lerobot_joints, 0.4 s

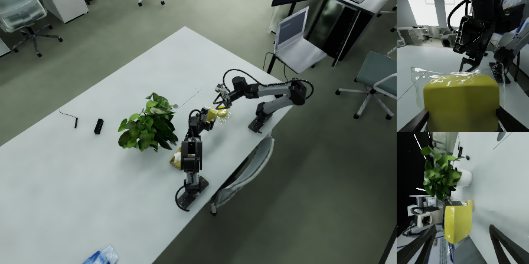R joints 23 53 25 3 -40 65, 224 -116 190, 39 86 -32, 0 -35 -94, 92. L joints -48 91 35 43 33 4, 212 -44 171, 14 -97 -18, -99 -15 6, 72. Camera -266 579 1314, 34 -37 -86, -74 -68 0
{"right_j1.pos": 23.3, "right_j2.pos": 52.9, "right_j3.pos": 25.3, "right_j4.pos": 2.8, "right_j5.pos": -39.6, "right_j6.pos": 65.4, "right_grip.pos": 99, "left_j1.pos": -48.1, "left_j2.pos": 90.7, "left_j3.pos": 34.7, "left_j4.pos": 43.2, "left_j5.pos": 32.9, "left_j6.pos": 3.9, "left_grip.pos": 78}

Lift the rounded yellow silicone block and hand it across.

{"right_j1.pos": 24.8, "right_j2.pos": 55.3, "right_j3.pos": 34.6, "right_j4.pos": -27.1, "right_j5.pos": -23.1, "right_j6.pos": 48.6, "right_grip.pos": 100, "left_j1.pos": -52.7, "left_j2.pos": 94.6, "left_j3.pos": 46.9, "left_j4.pos": 11.4, "left_j5.pos": 22.5, "left_j6.pos": 13.3, "left_grip.pos": 71}
